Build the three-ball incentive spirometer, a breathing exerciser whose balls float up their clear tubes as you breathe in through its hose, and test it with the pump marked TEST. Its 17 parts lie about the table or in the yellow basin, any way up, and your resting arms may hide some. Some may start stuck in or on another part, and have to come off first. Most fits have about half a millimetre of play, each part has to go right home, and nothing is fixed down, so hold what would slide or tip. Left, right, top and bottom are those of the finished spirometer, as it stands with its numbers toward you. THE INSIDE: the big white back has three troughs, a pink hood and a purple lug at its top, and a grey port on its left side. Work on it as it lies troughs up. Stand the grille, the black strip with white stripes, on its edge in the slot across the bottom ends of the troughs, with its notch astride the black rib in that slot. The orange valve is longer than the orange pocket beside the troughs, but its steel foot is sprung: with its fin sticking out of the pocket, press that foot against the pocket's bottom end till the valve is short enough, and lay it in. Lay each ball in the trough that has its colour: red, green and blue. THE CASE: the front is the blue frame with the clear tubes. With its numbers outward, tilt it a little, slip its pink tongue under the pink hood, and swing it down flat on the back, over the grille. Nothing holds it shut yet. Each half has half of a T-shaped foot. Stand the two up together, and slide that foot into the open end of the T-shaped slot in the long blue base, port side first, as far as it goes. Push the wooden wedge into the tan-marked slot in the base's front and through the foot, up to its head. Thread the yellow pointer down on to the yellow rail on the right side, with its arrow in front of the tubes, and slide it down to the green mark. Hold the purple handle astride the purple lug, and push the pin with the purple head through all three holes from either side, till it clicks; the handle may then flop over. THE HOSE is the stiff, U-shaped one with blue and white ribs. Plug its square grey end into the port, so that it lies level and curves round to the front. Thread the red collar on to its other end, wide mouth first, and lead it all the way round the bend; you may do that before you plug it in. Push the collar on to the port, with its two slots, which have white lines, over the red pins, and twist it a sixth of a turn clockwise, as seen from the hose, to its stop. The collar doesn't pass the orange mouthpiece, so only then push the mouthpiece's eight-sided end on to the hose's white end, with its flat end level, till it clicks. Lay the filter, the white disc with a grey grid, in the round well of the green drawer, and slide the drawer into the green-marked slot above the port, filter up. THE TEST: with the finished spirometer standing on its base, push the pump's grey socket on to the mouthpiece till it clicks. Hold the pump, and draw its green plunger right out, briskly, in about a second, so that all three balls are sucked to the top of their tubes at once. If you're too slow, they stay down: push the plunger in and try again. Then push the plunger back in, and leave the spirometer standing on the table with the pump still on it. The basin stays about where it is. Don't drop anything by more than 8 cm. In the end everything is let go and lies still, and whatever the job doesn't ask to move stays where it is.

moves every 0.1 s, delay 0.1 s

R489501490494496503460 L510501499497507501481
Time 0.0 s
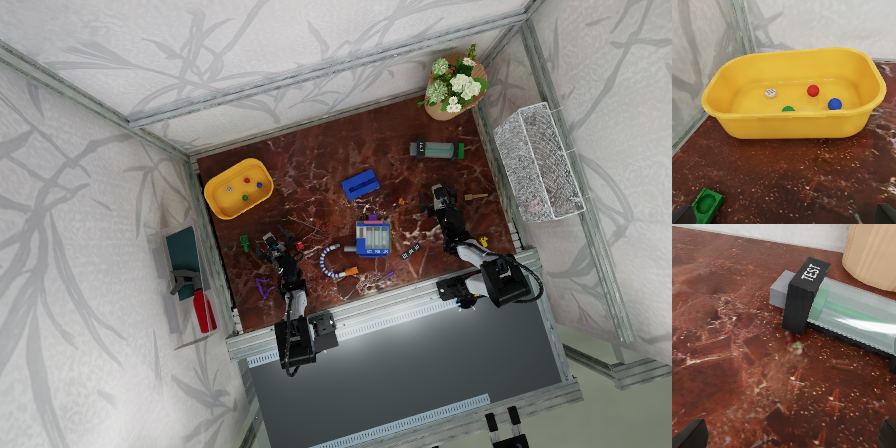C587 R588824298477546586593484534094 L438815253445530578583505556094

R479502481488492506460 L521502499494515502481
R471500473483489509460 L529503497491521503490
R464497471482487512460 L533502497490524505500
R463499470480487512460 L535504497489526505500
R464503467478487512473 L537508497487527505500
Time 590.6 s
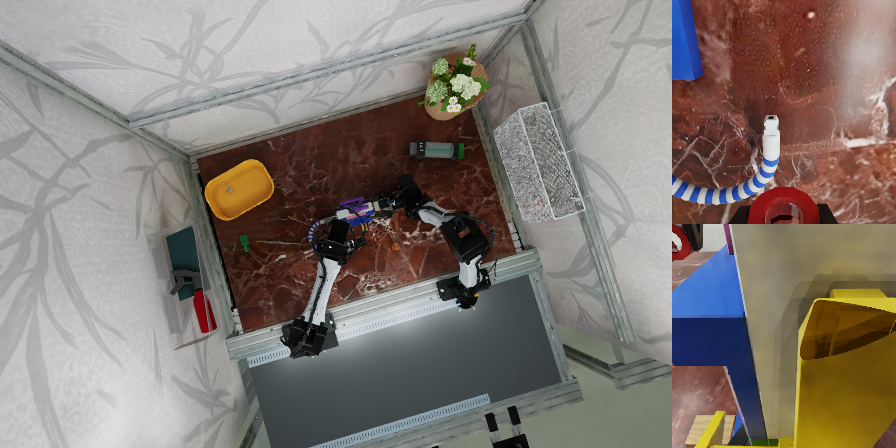C587 R527828273407528476474497597040 L498816239502600494536493407033

L531525519505501497490
L526524516505501497490
L522523514505501497490
L517520510504501497490
L515518508503502498490
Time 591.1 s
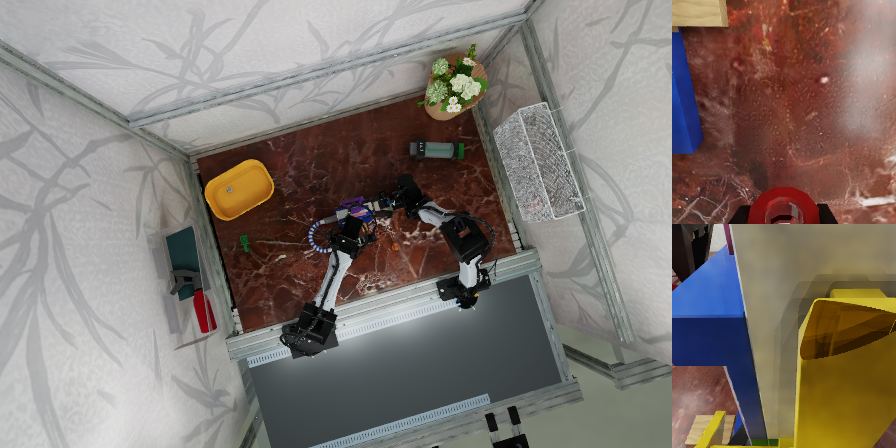C587 R527828273407528476474497597040 L507826243504600496534495406033

L512512506502501498490
L506509504
L502507501
L498507499
L498507499
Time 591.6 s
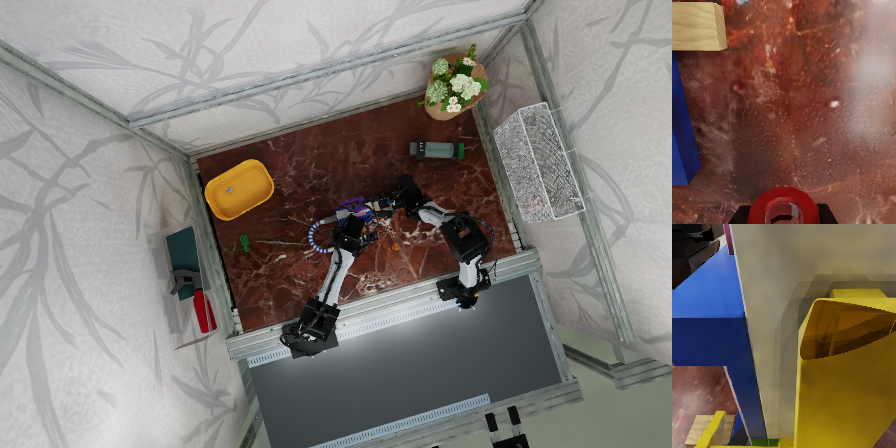C587 R527828273407528476474497597040 L509830244504600497534495406033

L497506500
L495505502502502498490
L497502503502502498490
L499500503502502498490
L502498503503502498490
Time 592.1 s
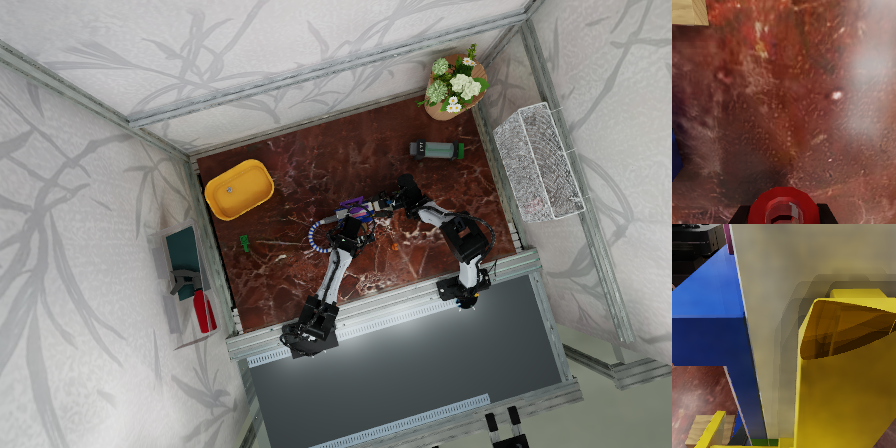C587 R527828273407528476474497597040 L507833243504600495535494406033

L502498503502502498490
L502497502502502499490
L502496503502502499490
L502497503502502499490
L502497502
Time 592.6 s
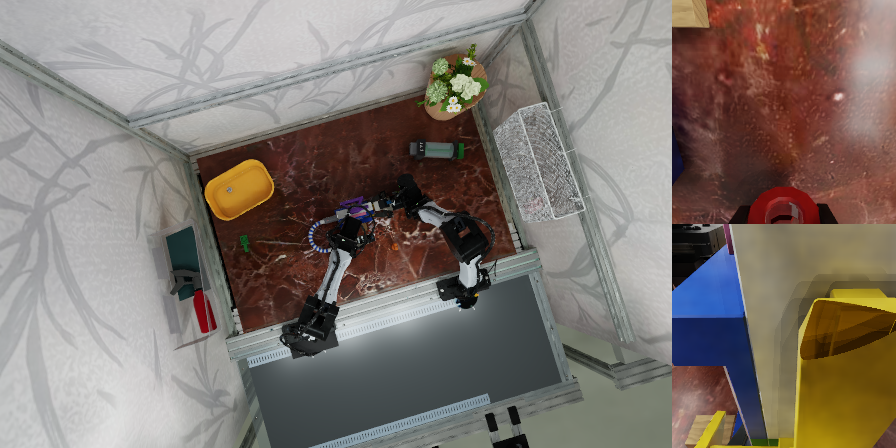C587 R527828273407528476474497597040 L507833243505600496534495406033

L502497502
L501497501
L501497501
L501497500
L500498500
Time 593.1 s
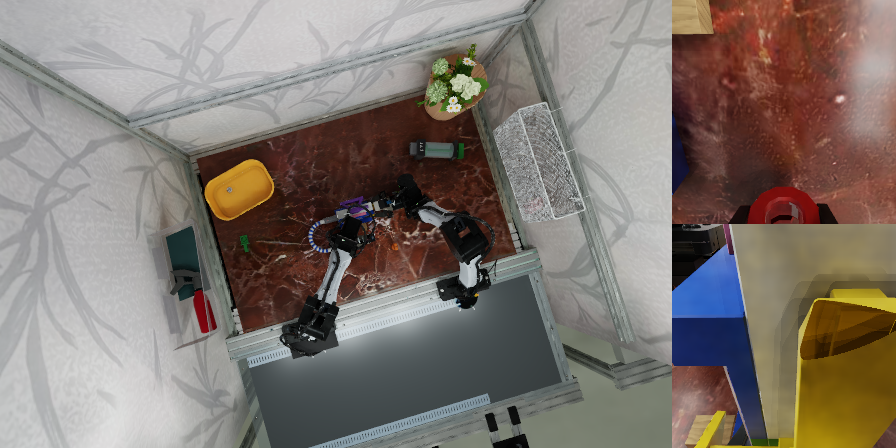C587 R527828273407528476474497597040 L507833244505600497533495406033

hold
hold
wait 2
L498502499502500498490
L496504499505499497490
L492503498505499497490
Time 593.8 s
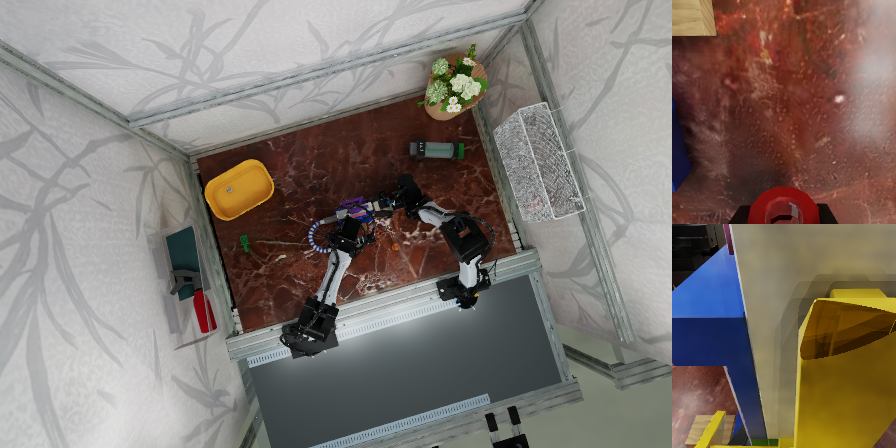C587 R527828273407528476474497597040 L507833243506600498533496406033

L490501501504499498490
L490499504503500498490
L489500502
L489501500
L489501498
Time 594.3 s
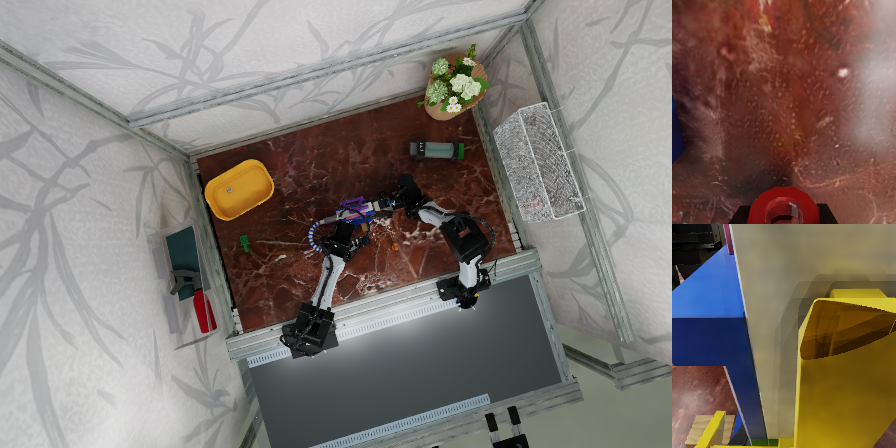C587 R527828273407528476474497597040 L503834242508600501534499406033

L490500499
L490500499
L490500499
L490501498
L490501498
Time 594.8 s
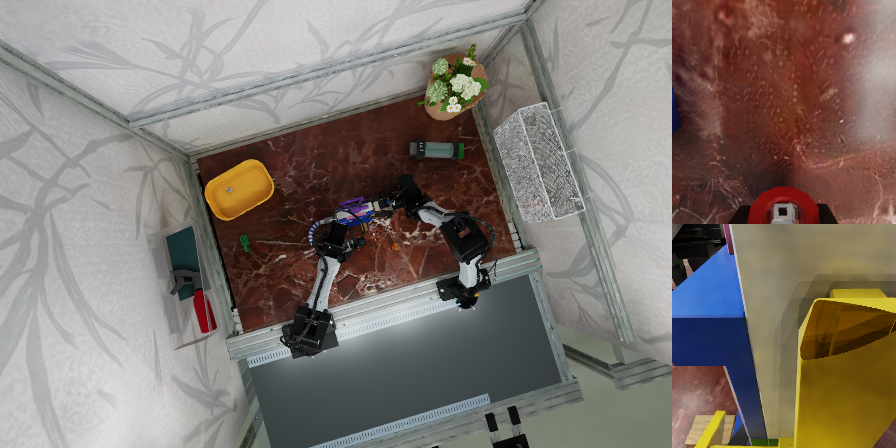C587 R527828273407528476474497597040 L499834241508600502533499406033

L490501498
L493500499
L493501498
L493501498
L493501498
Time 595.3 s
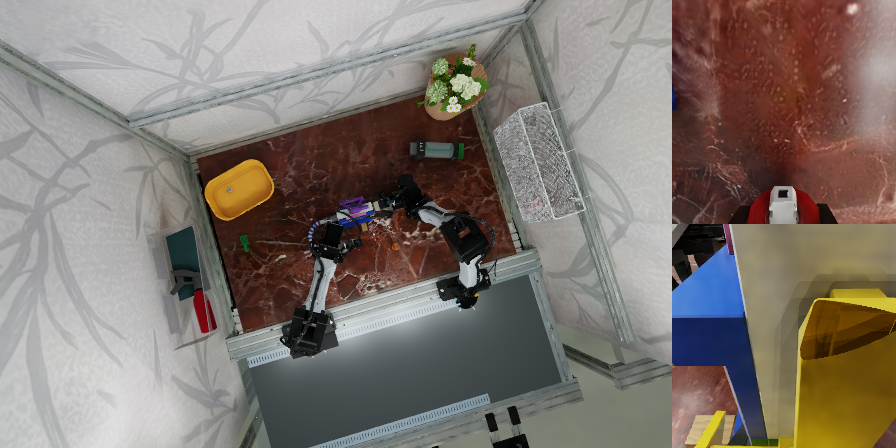C587 R527828273407528476474497597040 L496834240509600502533499406033

L492501498
L492500498
L493500498
L496500499
L498501500
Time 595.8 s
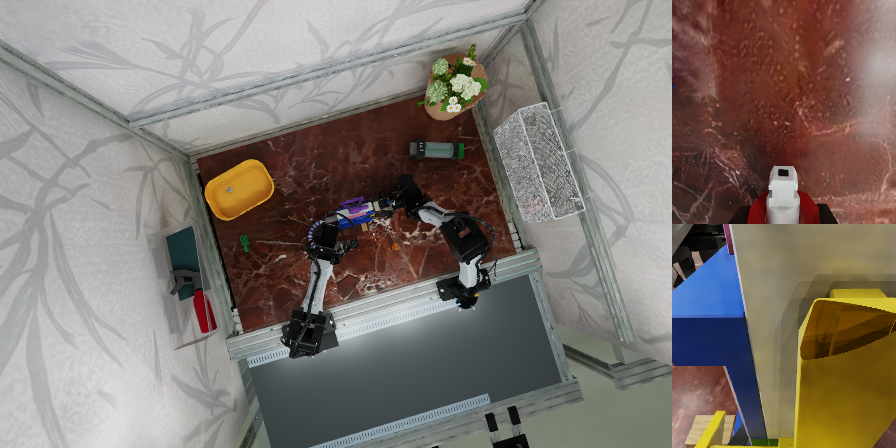C587 R527828273407528476474497597040 L493833240509600502533499406033

hold
hold
hold
hold
hold
hold
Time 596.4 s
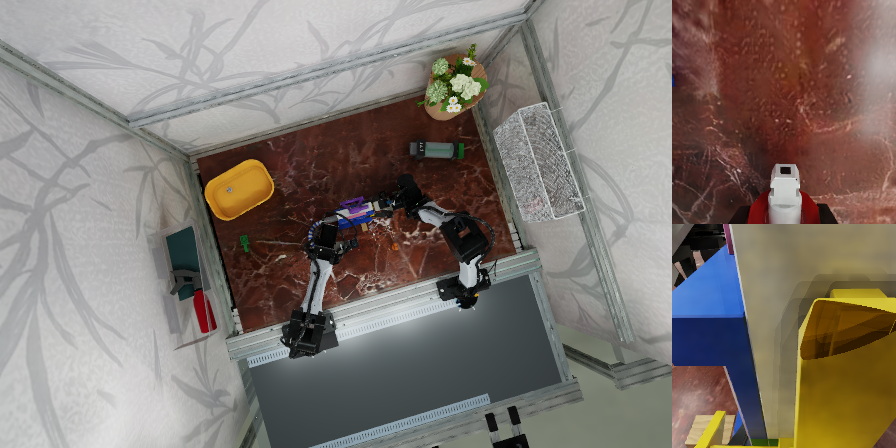C587 R527828273407528476474497597040 L493833240509600502533499406033

hold
L497501499503506502490
L493500499507511504490
L491499500511516505490
L489497501513518505490
L489498501513519505490
L489499501513519505490
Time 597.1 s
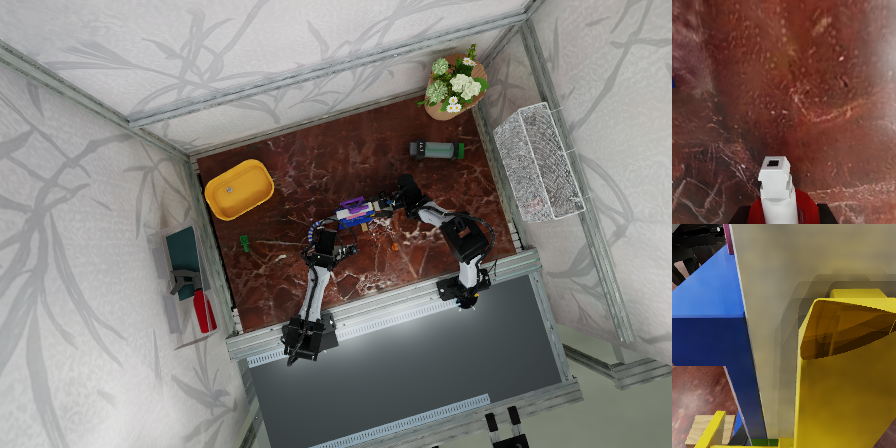C587 R527828273407528476474497597040 L491833240508599512519510402033

L490499502514519504490
L490499502515519503490
L491500503515520502490
L492500504515520501490
L494500504514521500490
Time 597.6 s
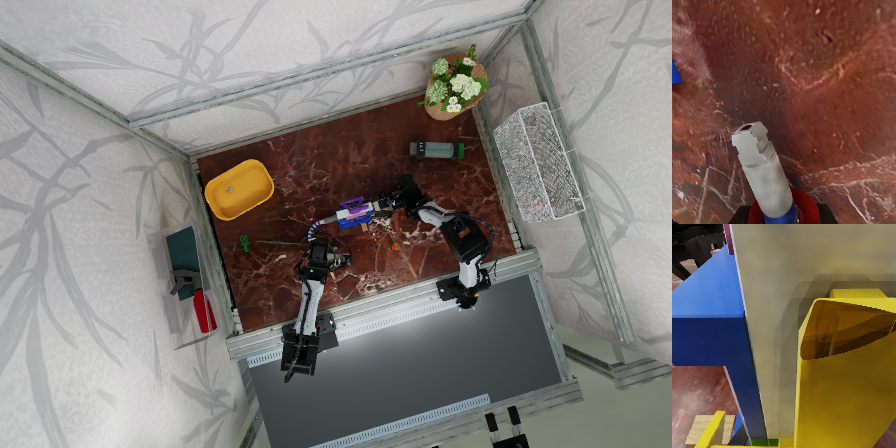C587 R527828273407528476474497597040 L487833240510595528497529404033

L494500505514521500490
L496500505514521499490
L495500505514521498490
L498500503510515499490
L501500502506510500490
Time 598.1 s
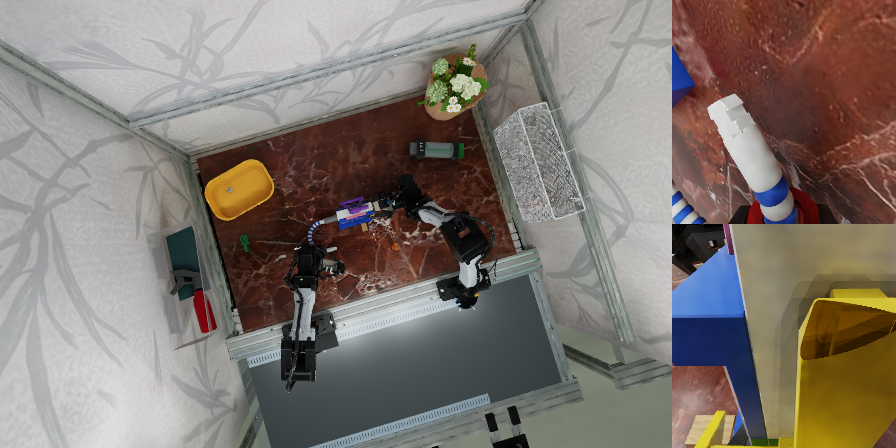C587 R527828273407528476474497597040 L484833241521589541477545414033

L502500500503506501490
L502500500501503500490
hold
hold
hold
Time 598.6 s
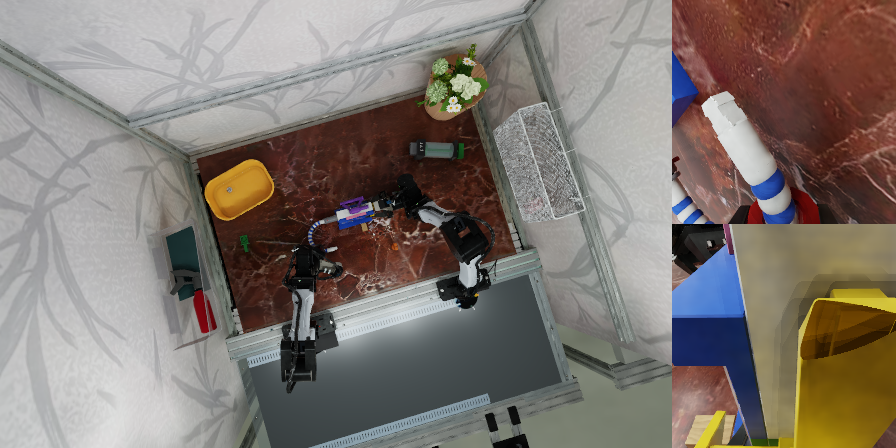C587 R527828273407528476474497597040 L485833241523588542471548417033

L500500500500500500514
L500500501500500500512
L500500501500500500509
hold
hold
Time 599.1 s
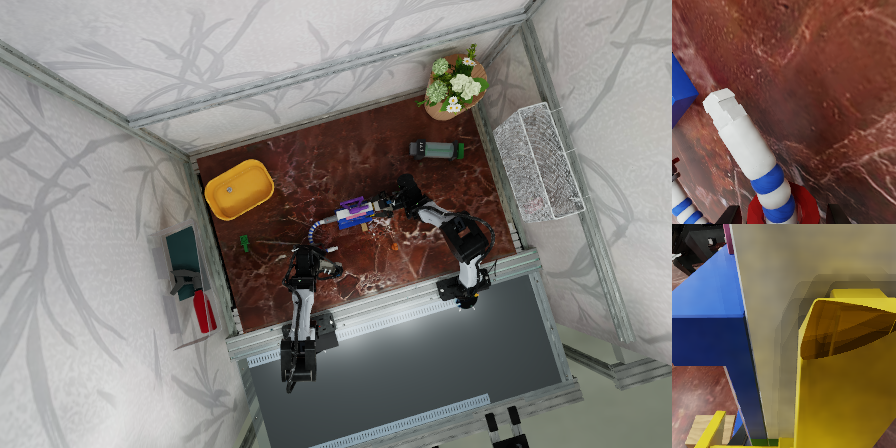C587 R527828273407528476474497597040 L485833241523588542471548417044

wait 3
L498494498
L497488494
L494478489
L494470486
L493466484
L493466483499500499500
L496475486499494495500
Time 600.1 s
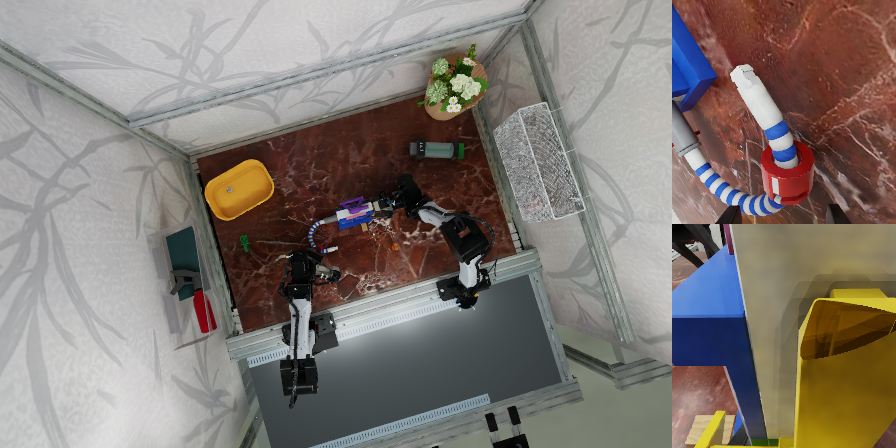C587 R527828273407528476474497597040 L482824238522587545472550418044

L500483489499487491500
L504491493499482488500
L504495496500478486500
L505499497500476485500
L504498501502475484500
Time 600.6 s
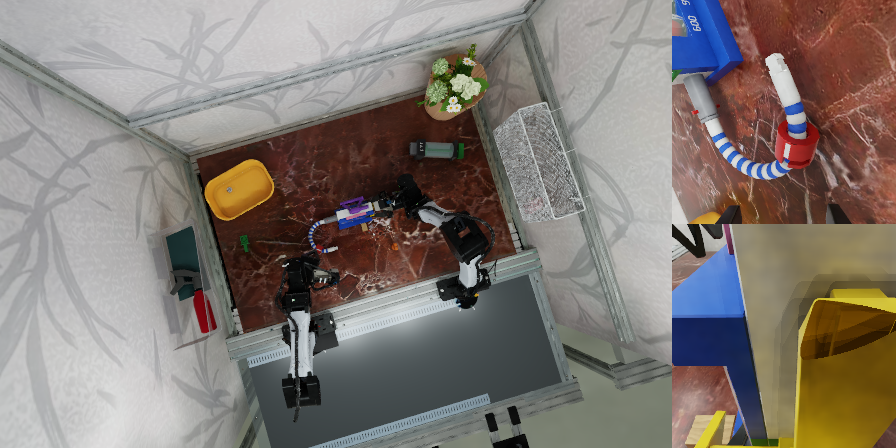C587 R527828273407528476474497597040 L481818234523584550491553415044

L503495504503474485500
L501494506504474486500
L500494507505473486500
L500494508505472486500
L499495508505472486500
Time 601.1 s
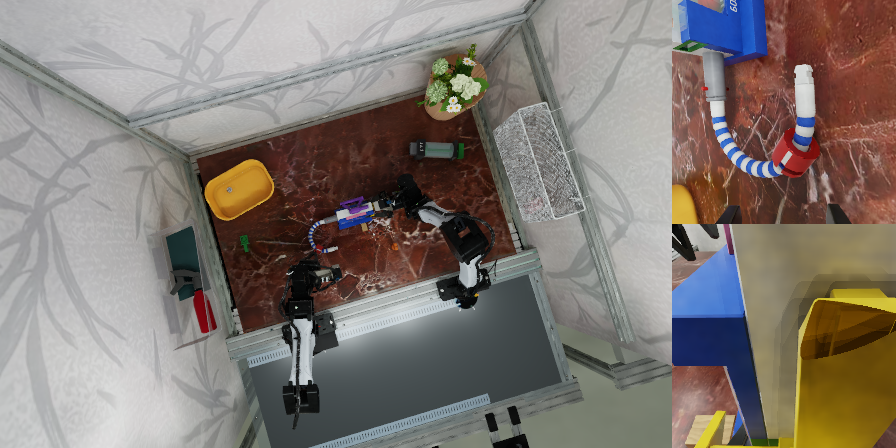C587 R527828273407528476474497597040 L482818233523579558525553419044

L498494509505472486500
L497494509506471486500
L497493508506471486500
L497493508507471486500
L495492509507470486500
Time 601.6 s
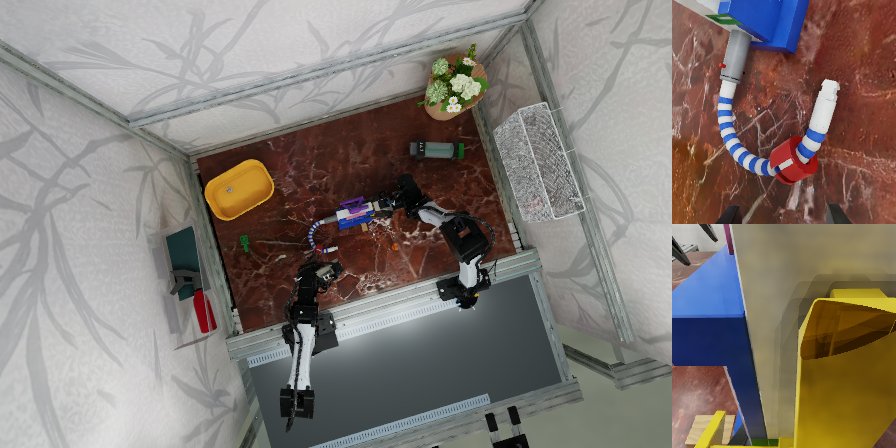C587 R527828273407528476474497597040 L483819232517574565555548432044

L495493509507470486500
L495492509507469486500
L495492509508469486500
L494492509508469486500
L493493508508469486500
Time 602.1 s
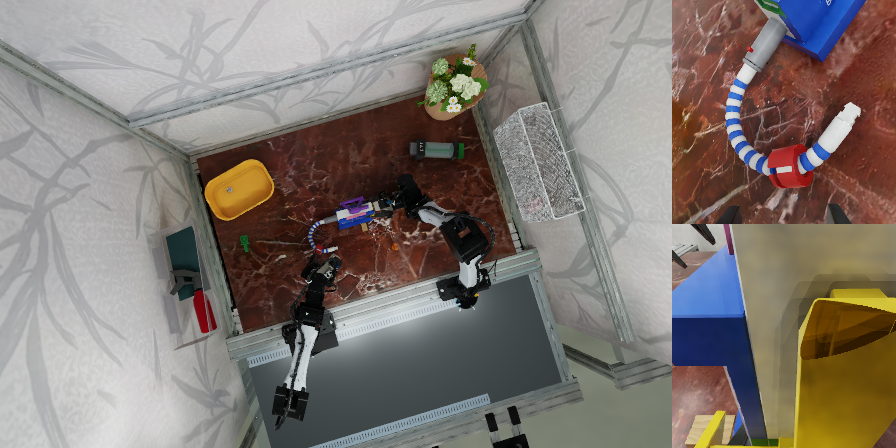C587 R527828273407528476474497597040 L484820232508570571579538453044

L493494508508469485500
L493495507508469485500
L493495507508469486500
L493495506508469486500
L493494507509468486500
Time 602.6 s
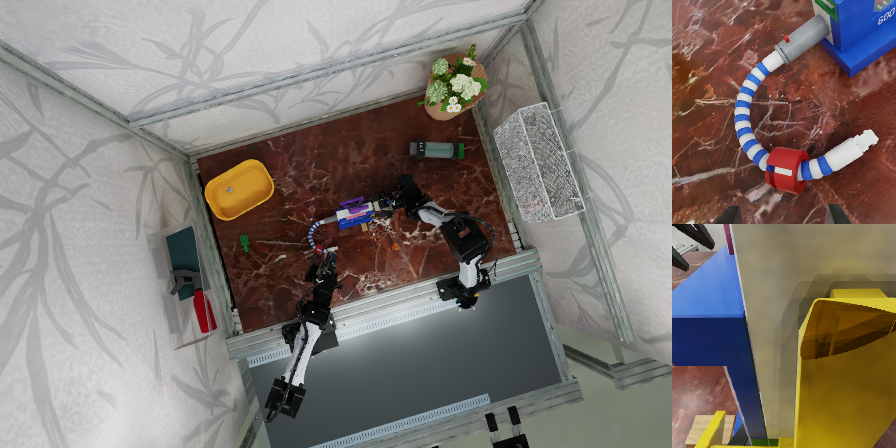C587 R527828273407528476474497597040 L485821232497568573595525481044

L494491508510468486500
L495488509511468486500
L496486511511469485500
L495487510511469486500
L494490507510469487500
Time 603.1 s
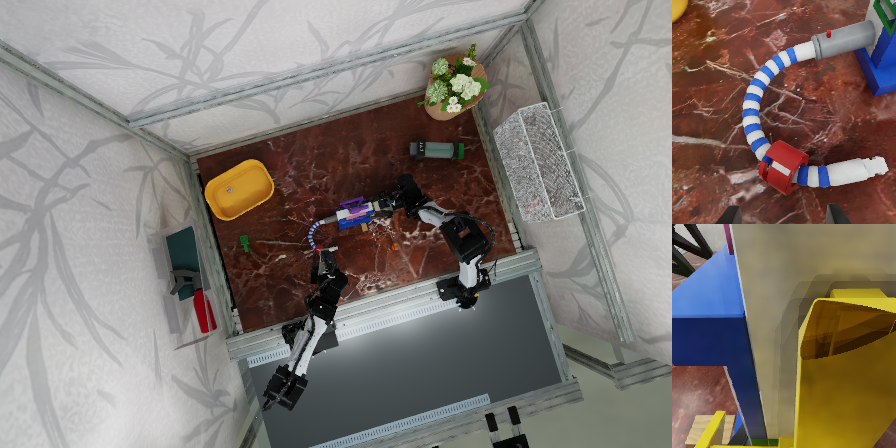C587 R527828273407528476474497597040 L486823232484568572599509513044

L495492505509469487500
L495492504509469487500
L495493504509469488500
L495494503509470489500
L494495502508470489500
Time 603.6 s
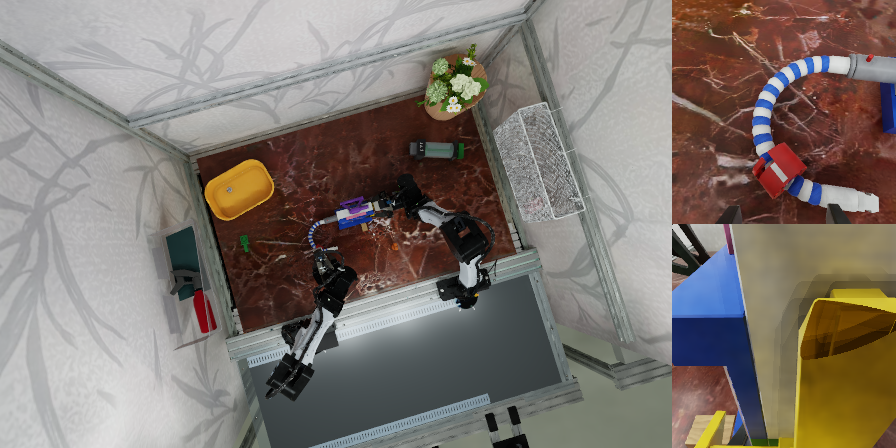C587 R527828273407528476474497597040 L487824233473569568589492544044

L494495502508471489500
L494496502508471490500
L495497501508471490500
L495498500507472491500
L495498500507472491500
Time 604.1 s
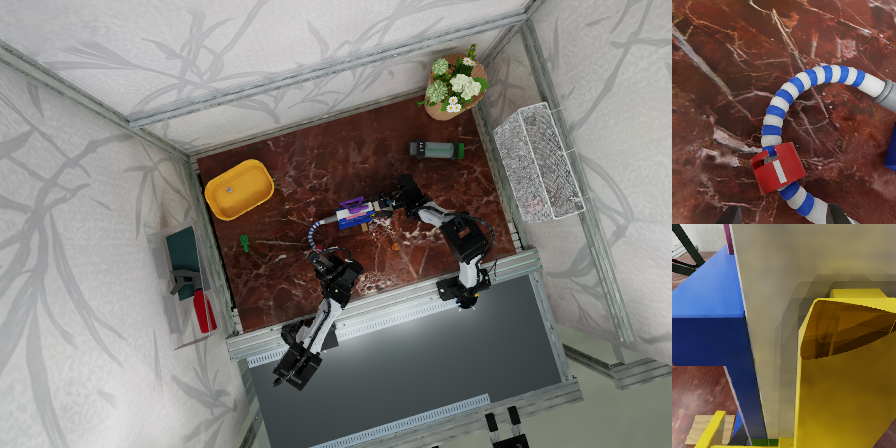C587 R527828273407528476474497597040 L489826233465572560568476569044

L495499499507472491500
L495500499506472491500
L495502498506473492500
L495501498504480495500
L495500498503487498500
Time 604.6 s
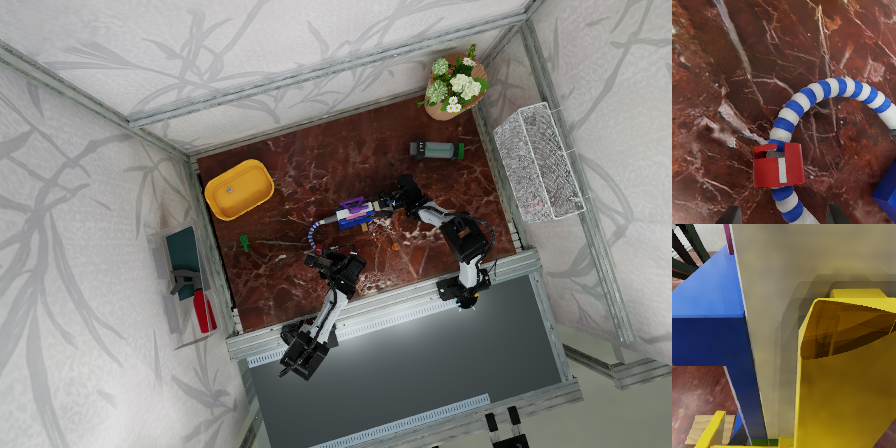C587 R527828273407528476474497597040 L490828234458575552539463584044

L495498498502493501500
L495496499502496502500
L496496500501497503500
L496496500501498504500
L496496500501499504500
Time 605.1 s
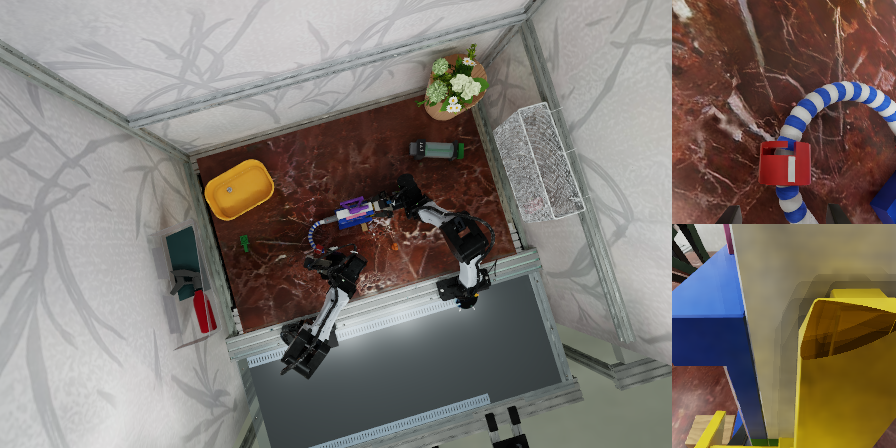C587 R527828273407528476474497597040 L490829234457576550531460587044

L496496500501499504500
L496497500501500504500
L497498501
L499499501
hold
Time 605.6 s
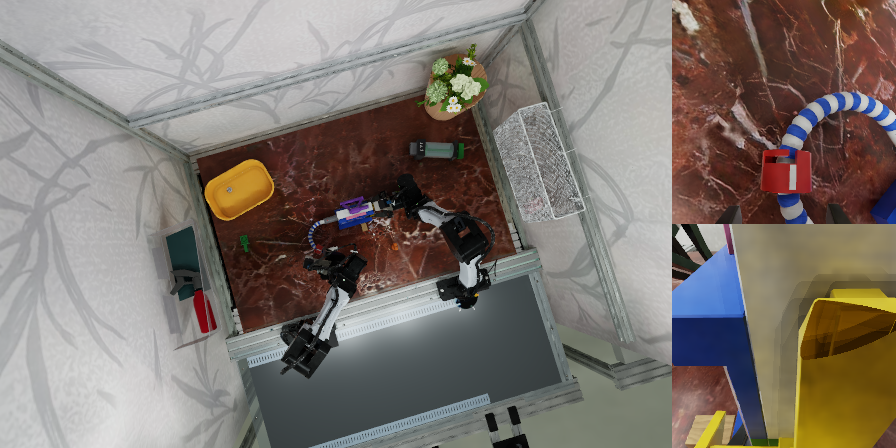C587 R527828273407528476474497597040 L489828234454574549530461587044

hold
hold
hold
L499506503500502498500
L498511506500504497500
L497514507499505497500
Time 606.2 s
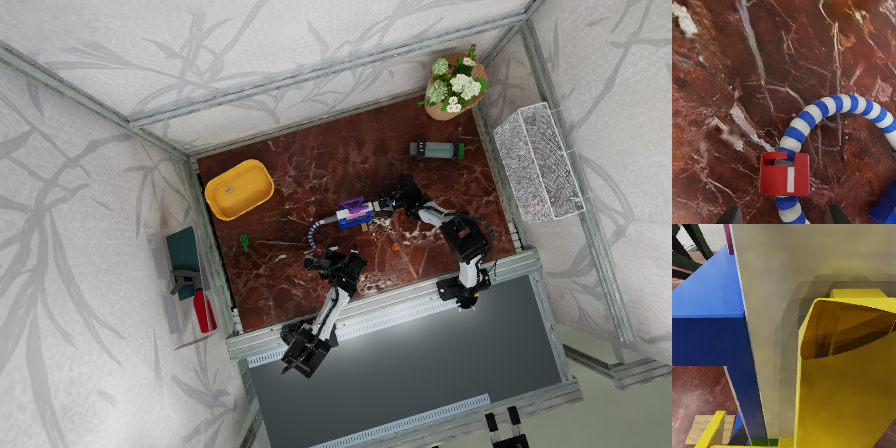C587 R527828273407528476474497597040 L489828234454573551531460586044

L497513504498504497500
L499513504498504497500
L500513503498503497500
L498514502498502498500
L497514502498502498500
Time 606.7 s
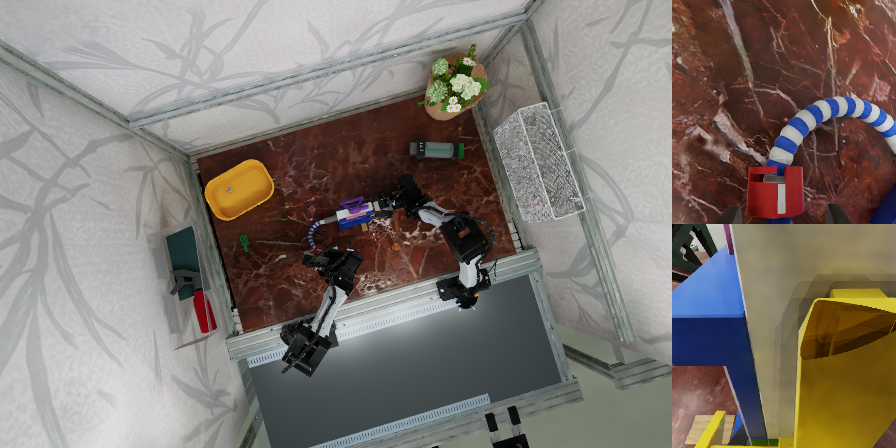C587 R527828273407528476474497597040 L488830237456573552534459585044

L497513502498502498500
L496513502498501498500
L498511501498501498500
L499509499498501497500
L500507498498501497500
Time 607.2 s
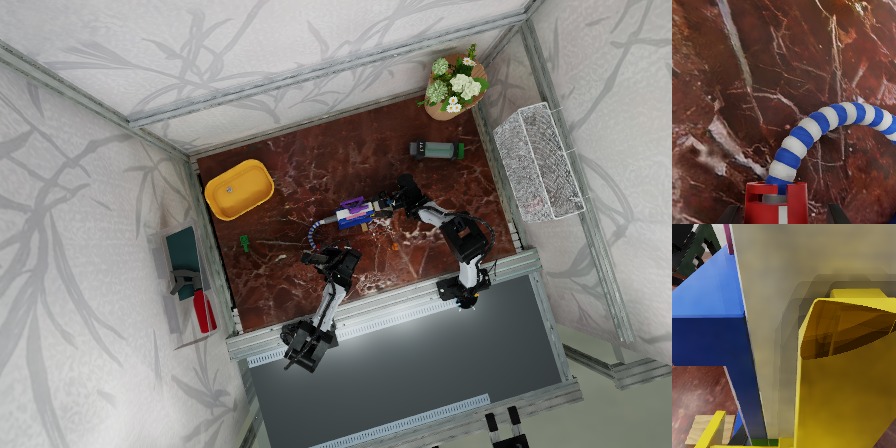C587 R527828273407528476474497597040 L486833238456573552534460585044

L499506497498501497500
L499506497498501498500
L499506497
L500505498
L500503499
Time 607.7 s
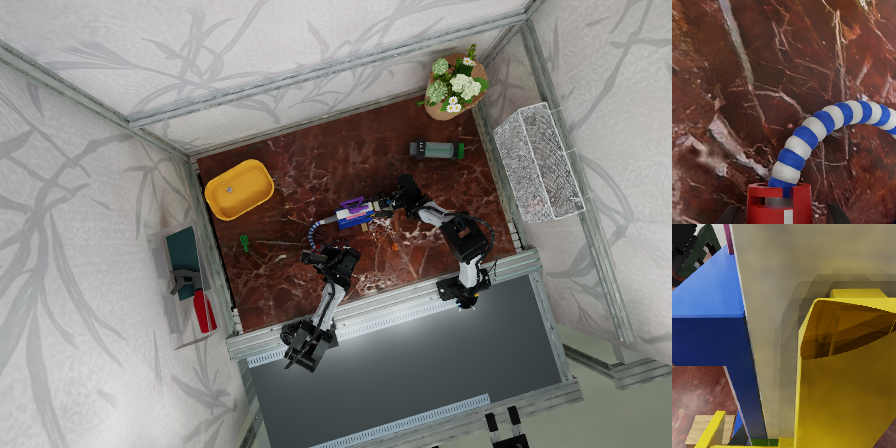C587 R527828273407528476474497597040 L486834238457574551534461585044

hold
hold
L500500500500500500479
L500499500501500500480
L500499499501500500489
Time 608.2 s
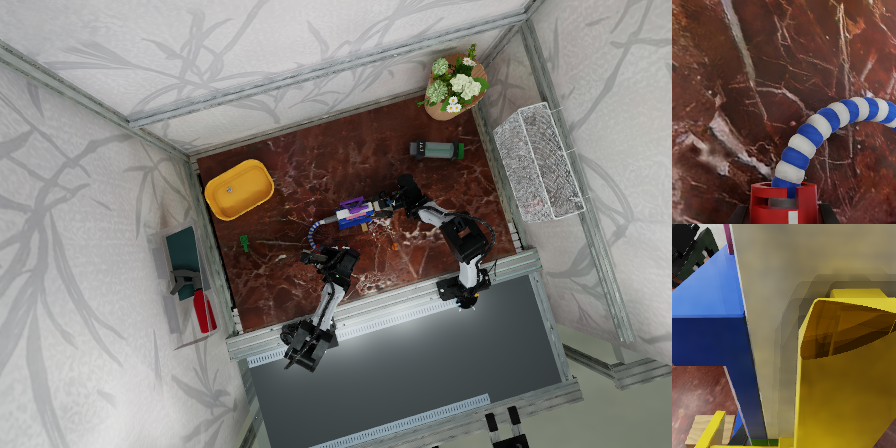C587 R527828273407528476474497597040 L486835238458575551534461586034

L500499499500500500491
L500499500500500500491
L500499500500500500491
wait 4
L497498502504504504490
L495498503506508508490
L491498504508512511490
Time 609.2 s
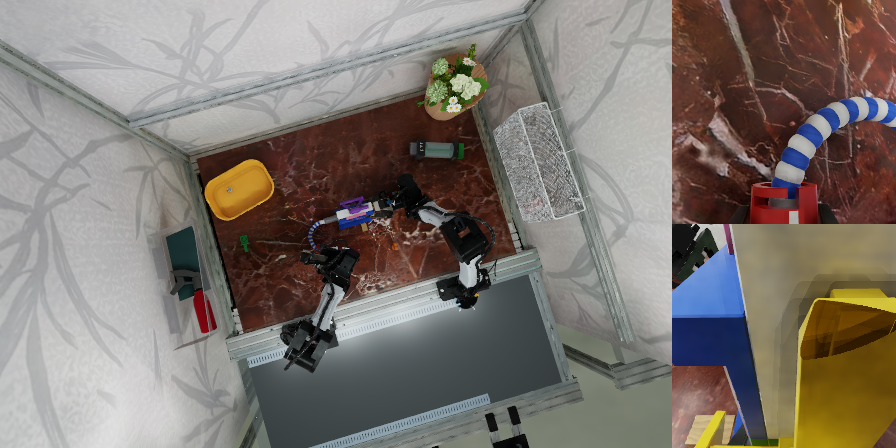C587 R527828273407528476474497597040 L486835238459574553536460584033

L490497507508515512490
L490497508506518511490
L489496509503519509490
L489496510501520507490
L492498510500522506490
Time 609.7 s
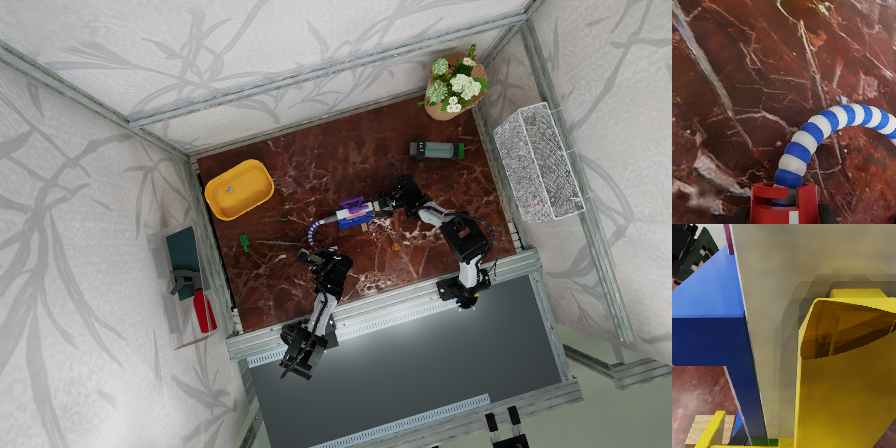C587 R527828273407528476474497597040 L482834239464566566554457572033

L495500509499524506490
L497500509498525506490
L498500510499525505490
L498499510499525505490
L500499511500525505490
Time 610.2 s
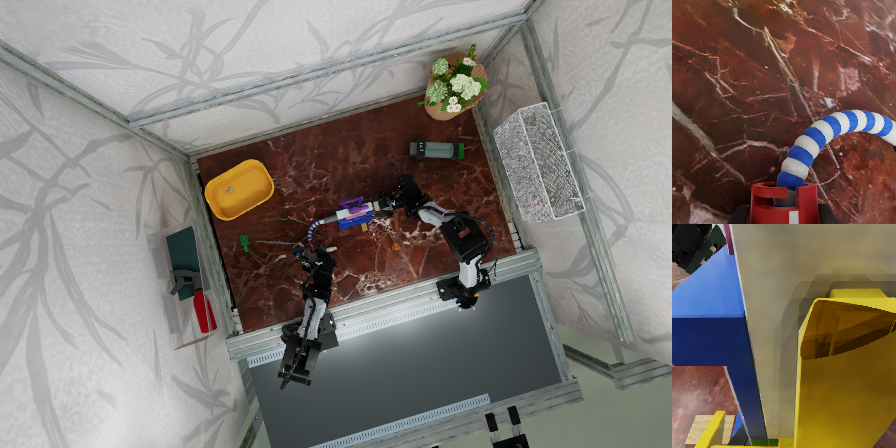C587 R527828273407528476474497597040 L478834242480565573572460556033

L500499510500525505490
L501499510500525505490
L502498511501525504490
L502498512501525504490
L502498513502525504490
